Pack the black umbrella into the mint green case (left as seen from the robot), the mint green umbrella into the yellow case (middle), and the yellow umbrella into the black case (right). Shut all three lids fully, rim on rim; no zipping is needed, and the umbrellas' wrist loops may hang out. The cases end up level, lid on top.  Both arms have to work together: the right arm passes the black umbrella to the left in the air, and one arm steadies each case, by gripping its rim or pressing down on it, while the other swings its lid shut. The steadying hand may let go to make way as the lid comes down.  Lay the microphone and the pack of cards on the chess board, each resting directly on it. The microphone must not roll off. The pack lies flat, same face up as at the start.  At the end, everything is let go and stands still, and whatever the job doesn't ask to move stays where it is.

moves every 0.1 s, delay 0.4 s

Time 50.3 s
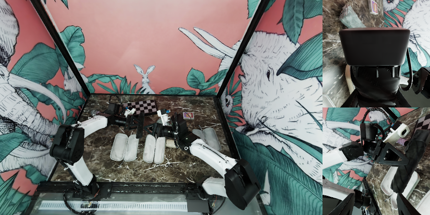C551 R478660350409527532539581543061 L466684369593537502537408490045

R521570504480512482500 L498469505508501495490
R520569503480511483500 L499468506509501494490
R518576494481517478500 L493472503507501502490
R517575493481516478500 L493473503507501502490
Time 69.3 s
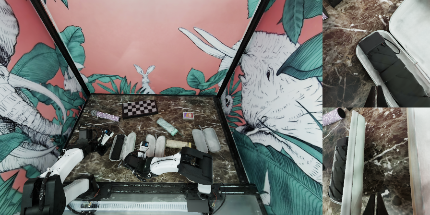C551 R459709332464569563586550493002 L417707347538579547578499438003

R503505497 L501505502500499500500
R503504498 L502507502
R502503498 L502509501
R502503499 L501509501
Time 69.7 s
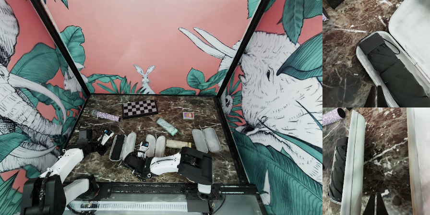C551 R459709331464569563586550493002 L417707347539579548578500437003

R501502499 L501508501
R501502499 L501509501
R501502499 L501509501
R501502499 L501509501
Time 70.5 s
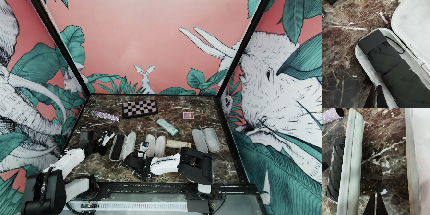C551 R459710331465570562587549493002 L417711348539579548578500437003

L500500500500500500500
L500500500
hold
hold
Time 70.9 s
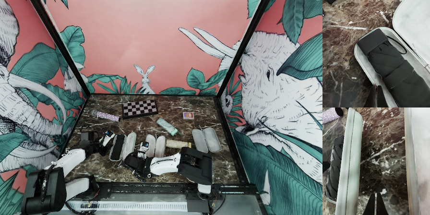C551 R460710331465570562587549493002 L417712349539578549578501437003

R495500501 L500506499
R490500502 L499511499
R485498504 L499511499
R480493506501499502500 L499510498
R476484506501499503500 L498511495
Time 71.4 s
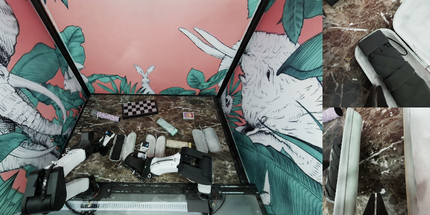C551 R460710331466570562587549493002 L418712349539577550578501437003

R474479505 L498511494
R470477504 L498511494498499502500
R468478503 L498511494497499502500
R469480502 L498511494497499502500
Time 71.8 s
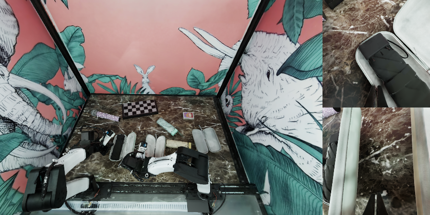C551 R457712331467571561588547494002 L418712350541576551577501437003

R471482502 L497511493496499502500
R474485502 L497511493496499502500
R475487502 L498511493496499502500
R476490502 L498511493496499502500
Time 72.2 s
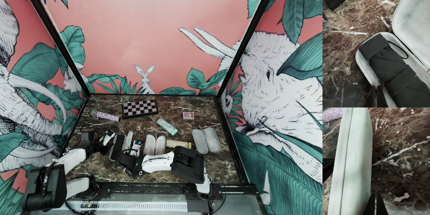C551 R449707333465571561588548495002 L418712351541575552577501436003

R476492502 L497511493496499502500
R476494502 L495504493496499502500
R477495503 L492497493496499502500
R482495503 L480489494496499502500
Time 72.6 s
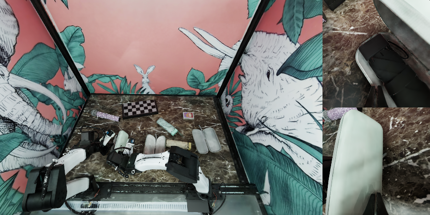C551 R440704333465571561588547496002 L418712351541575552577501436003

R485496503501502502500 L469481496497499502500
R488496503501502502500 L464473500
R490494503501502502500 L479478498500503501500
R490494503501502502500 L481482496499505500500
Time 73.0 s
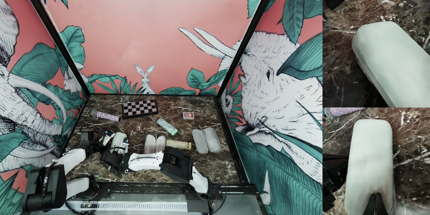C551 R433704333465572560588547496002 L417712350541576551577501437003

R489495503501502503500 L479485493497505499500
R488495503501502503500 L471482497498504499500
R489496502501502503500 L475483498499504499500
R486499502501502503500 L491490496499505498500
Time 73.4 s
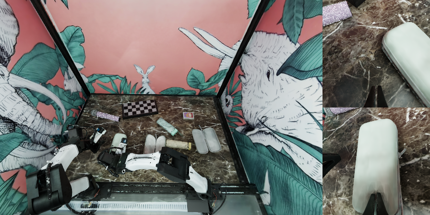C551 R431705333465572560589546496002 L405706351536577553581503441003

R484501502502502503500 L501495494499505497500
R486501502501502503500 L506497495499504497500
R489505502501502502500 L504497498499502498500
R492509502500502502500 L502497500
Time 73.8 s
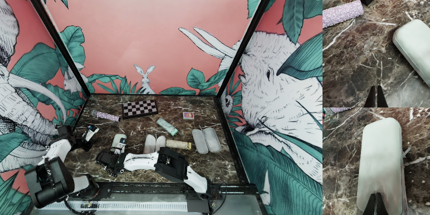C551 R429706333465572560589546496002 L395701351536578552580503440003

R492512502 L501496500
R494512502 L501496500
R494515502 L501496501
R495518501 L501496501
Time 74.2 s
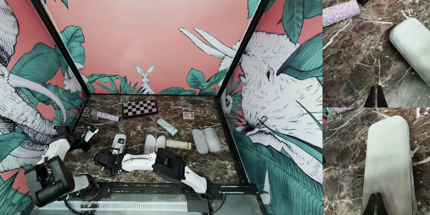C551 R426707334465571561588547497002 L396701350538578550578502438003

R496521501 L501496501
R497523501 L501496501
R498523500 L501496501
R499523499497501499500 L501496501
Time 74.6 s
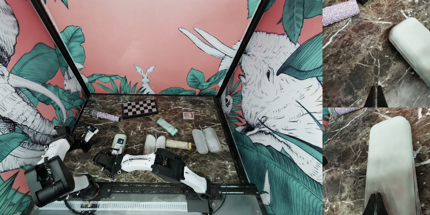C551 R425707334464569563588548497002 L396701350538578549578502437003

R500523499497500499500 L501497501
R501523499496500498500 L501498501
R501523499496500498500
R501523499496500498500
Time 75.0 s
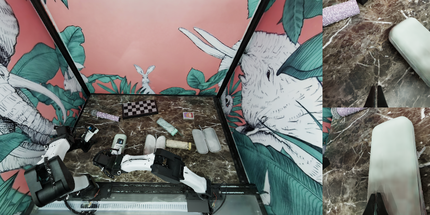C551 R424707334463568564587550497002 L396701350538578549578501437003

R501523499496500498500
R501523499496500498500
R501499498496499497500
R502476498495498496500
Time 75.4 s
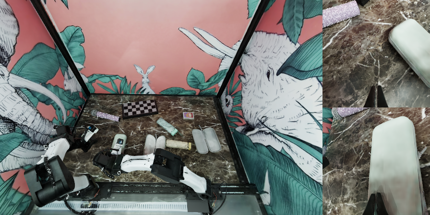C551 R423707335463567564586550497002 L396700350539578549578501437003

R509462503493493493505
R515449510493489491505
R527453518494487491510
R534455527495487493509
R536463526496487494505
R538476523496487493509
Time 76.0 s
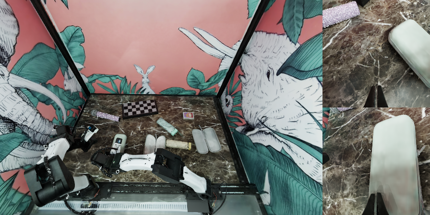C551 R424705333465573559590544499004 L396700350539578549578501437003

R537484520495486493509
R537486520495485493505
R525483514497488497500
R525480516498488498509
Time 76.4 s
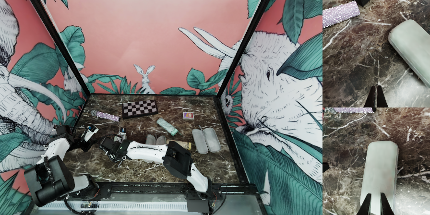C551 R435695342467579551593535505015 L396700350539578549578501437003

R528479518498488498509
R534480520497487496505
R526479517498490498500
R528480517498489497509
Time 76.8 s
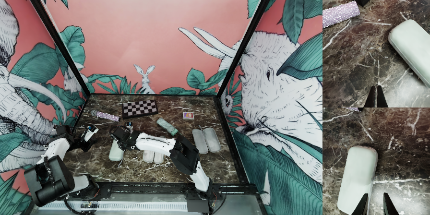C551 R446696348470585543595527514024 L396700350539578549578501437003

R530481517497488497509
R534480519497486496505
R526478516498489498500
R527476518499489498509
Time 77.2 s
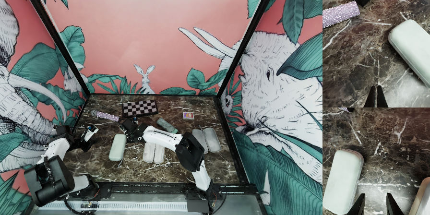C551 R456696355472589536595521521033 L396700350539578549578501437003

R526474519499487498509
R529473522499486498505
R523475518500489499500
R527479518499489498509
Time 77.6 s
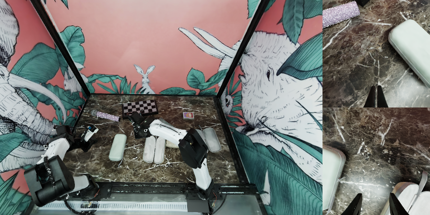C551 R467697361477593529594515529041 L396700350539578549578501437003

R529482518498488496509
R532483521497486495505
R525487518497489497500
R528494517496489495509
